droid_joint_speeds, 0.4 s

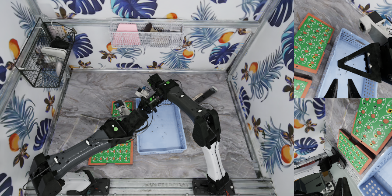R joints 34 128 118 -66 -53 23, 320 75 180, -34 75 -57, 15 -56 -82, 2. L joints -52 76 65 -41 -29 -72, 279 86 220, 71 -12 -69, 31 -83 46, 17. Camera -110 43 981, 55 -2 -84, 0 -100 2

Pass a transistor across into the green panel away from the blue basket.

[0.00, 0.01, 0.02, -0.01, -0.02, 1.39, 1.00, 0.03, -0.02, -0.10, 0.14, 0.02, 0.02, 0.83]
